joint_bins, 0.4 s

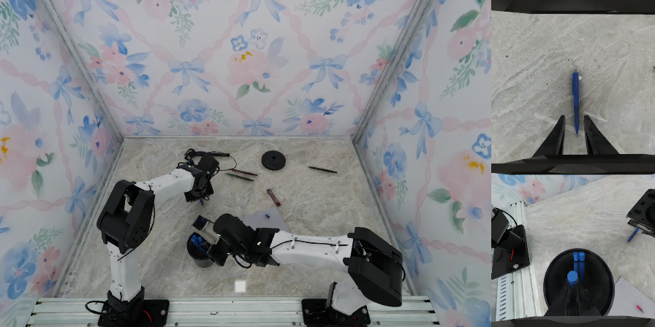R joints 66 89 53 -4 -4 4, 164 96 131, 24 73 -64, 91 -39 -11, 9. L joints -27 115 80 -39 -19 -46, 407 156 42, 37 16 -91, 37 -93 -1, 28. Camera -126 -18 888, 63 -1 -78, -1 -100 1

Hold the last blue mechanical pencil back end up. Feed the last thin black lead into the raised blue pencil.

127 141 148 107 125 127 0 128 128 128 129 127 128 77
